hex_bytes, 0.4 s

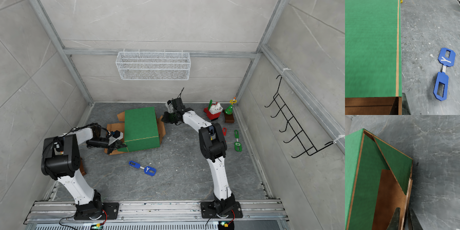R -45 788 626, -64 70 33, 77 56 30, 10. L -260 792 434, 86 49 12, 15 -3 -99, 3. Camera 876, 2 76 65, 100 -2 0

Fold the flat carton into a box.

7038AC74A95F83F5AAF44800800800800800800FFF
